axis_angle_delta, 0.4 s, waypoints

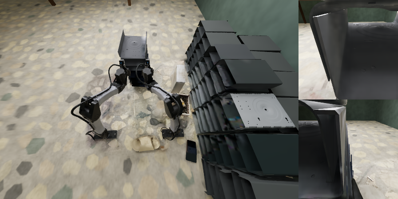R 561 -87 281, 100 -3 -10, -3 -100 0, 6. L 560 117 282, 100 3 -9, 3 -100 -2, 6. Camera -25 -86 853, 41 -1 -91, -2 -100 1

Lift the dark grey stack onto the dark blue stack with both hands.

right position: -0.3 0.1 0.6; rotation: 0.27 -0.95 0.16 3.3; gripper: 0.0
left position: -0.1 0.2 0.8; rotation: 0.11 -0.98 -0.15 3.3; gripper: 0.0
